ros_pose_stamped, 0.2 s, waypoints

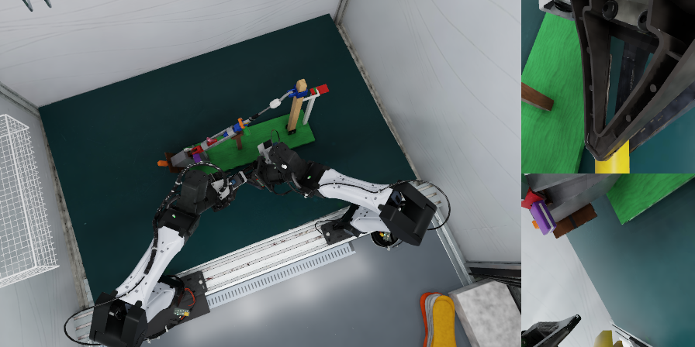R 247 -15 136, 33 81 -49, -46 -32 -83, 16. L 243 22 135, 32 -69 -66, -95 -20 -25, 46. Camera 9 12 1093, 23 -8 -97, -34 -94 0
right_pose: {position: {x: 0.2473, y: -0.0147, z: 0.1359}, orientation: {x: -0.811, y: 0.294, z: -0.018, w: 0.505}}
right_gripper: {position: 0.0160}
left_pose: {position: {x: 0.2426, y: 0.0224, z: 0.1348}, orientation: {x: 0.672, y: -0.613, z: 0.383, w: 0.161}}
left_gripper: {position: 0.0462}

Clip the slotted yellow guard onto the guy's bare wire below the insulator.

right_pose: {position: {x: 0.2479, y: -0.0160, z: 0.1374}, orientation: {x: -0.811, y: 0.292, z: -0.022, w: 0.507}}
right_gripper: {position: 0.0000}
left_pose: {position: {x: 0.2456, y: 0.0160, z: 0.1294}, orientation: {x: 0.675, y: -0.609, z: 0.382, w: 0.164}}
left_gripper: {position: 0.0474}
